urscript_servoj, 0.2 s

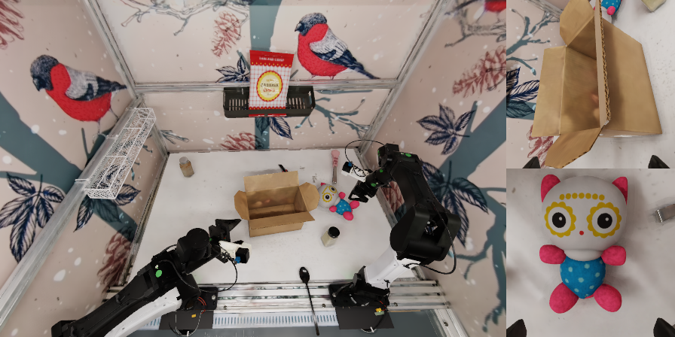R joints -15 97 89 -72 -16 -65, 344 -354 170, 23 22 -95, 77 -64 3, 87. L joints -54 26 34 -32 -5 59, 151 119 232, 60 -70 -40, -60 -6 -80, 74. Camera -118 70 874, 64 0 -77, -2 -100 -1
servoj([-0.2695, 1.6919, 1.5558, -1.2588, -0.2734, -1.1352]) # right
rq_move(15) # right
servoj([-0.9468, 0.4490, 0.5946, -0.5510, -0.0789, 1.0231]) # left
rq_move(51) # left

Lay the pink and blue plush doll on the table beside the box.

servoj([-0.2786, 1.7094, 1.5631, -1.2995, -0.2767, -1.1462]) # right
rq_move(14) # right
servoj([-0.9471, 0.4482, 0.5920, -0.5481, -0.0776, 1.0237]) # left
